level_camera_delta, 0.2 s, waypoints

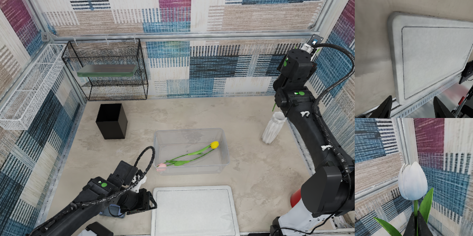R 420 427 612, 62 -1 78, 78 14 -62, 3. L -123 794 231, 53 85 0, 85 -53 2, 53. Camera 872, -2 77 63, 100 2 0

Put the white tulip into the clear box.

R463536490486498516497 L500500500500500500501
